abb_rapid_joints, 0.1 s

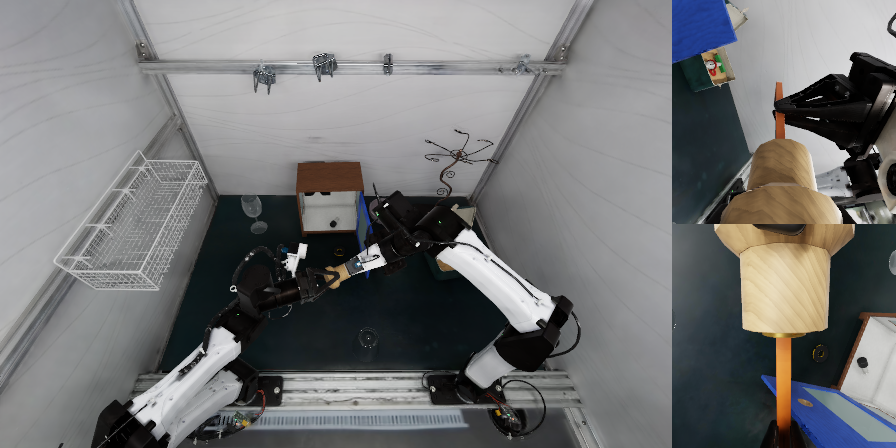R joints 44 93 107 -76 -9 -74, 246 -27 284, 23 43 -87, 81 42 42, 6. L joints -31 47 29 15 40 -69, 198 65 278, 33 -94 -4, -29 -14 95, 54. Camera -130 65 883, 64 -1 -77, -1 -100 1
T_ROB_R: MoveAbsJ [44.3,93.2,106.6,-75.9,-8.8,-74.4], vmax, fine, tool0;
T_ROB_R: g_MoveTo 6.1;
T_ROB_L: MoveAbsJ [-30.6,47.1,28.5,14.9,40.5,-69.1], vmax, fine, tool0;
T_ROB_L: g_MoveTo 53.7;

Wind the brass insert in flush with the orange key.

T_ROB_R: MoveAbsJ [45.2,93.9,107.5,-75.5,-8.8,-73.4], vmax, fine, tool0;
T_ROB_R: g_MoveTo 0.0;
T_ROB_L: MoveAbsJ [-31.9,45.5,30.8,9.6,37.9,-53.2], vmax, fine, tool0;
T_ROB_L: g_MoveTo 12.7;
